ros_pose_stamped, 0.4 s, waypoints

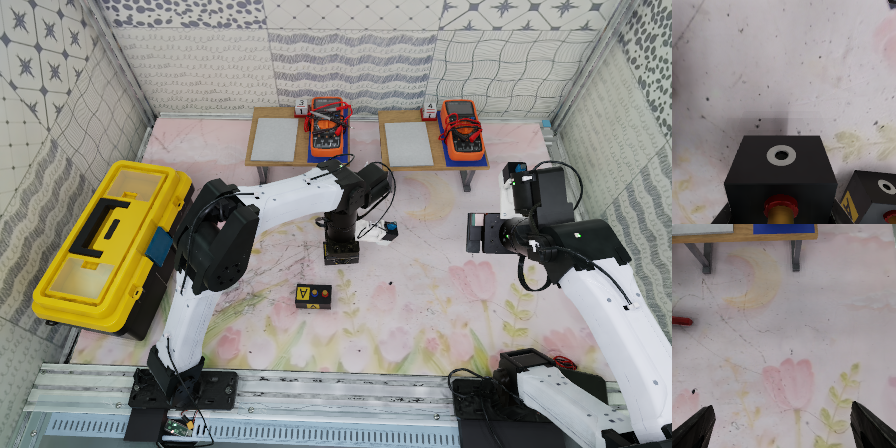R 257 -273 212, 58 0 -81, 1 -100 1, 92. L 291 13 53, 0 2 -100, -99 -11 0, 44. Camera -143 -3 863, 53 3 -85, 3 -100 -2
right_pose: {position: {x: 0.2570, y: -0.2734, z: 0.2125}, orientation: {x: 0.953, y: 0.005, z: 0.304, w: 0.002}}
right_gripper: {position: 0.0924}
left_pose: {position: {x: 0.2915, y: 0.0134, z: 0.0534}, orientation: {x: -0.747, y: 0.665, z: 0.005, w: 0.008}}
left_gripper: {position: 0.0439}

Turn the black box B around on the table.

right_pose: {position: {x: 0.2569, y: -0.2725, z: 0.2127}, orientation: {x: 0.954, y: 0.002, z: 0.301, w: 0.000}}
right_gripper: {position: 0.0926}
left_pose: {position: {x: 0.2909, y: 0.0076, z: 0.0204}, orientation: {x: -0.698, y: 0.716, z: 0.001, w: 0.002}}
left_gripper: {position: 0.0000}
